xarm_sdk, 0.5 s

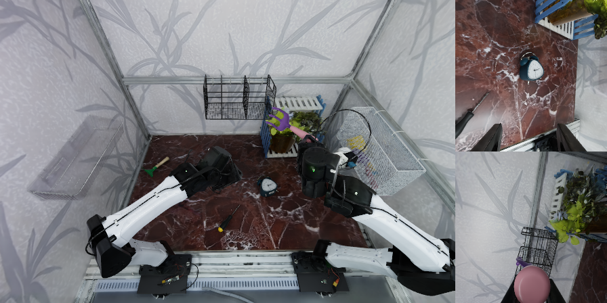R 263 -202 446, 97 -24 -10, -14 -17 -98, 25. L 248 30 268, 46 -52 -72, 6 -79 61, 56. Camera -140 54 874, 65 0 -76, -1 -100 -1
right.set_servo_cartesian([262.8, -201.9, 446.4, -95.9, -11.2, -102.6])
right.set_gripper_position(227)
left.set_servo_cartesian([247.6, 30.5, 268.3, 139.9, -19.7, 20.1])
left.set_gripper_position(513)

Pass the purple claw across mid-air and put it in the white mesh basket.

right.set_servo_cartesian([252.1, -261.6, 482.0, -100.6, -33.4, -109.5])
right.set_gripper_position(0)
left.set_servo_cartesian([209.2, 66.7, 234.2, 147.5, -27.7, 5.9])
left.set_gripper_position(507)
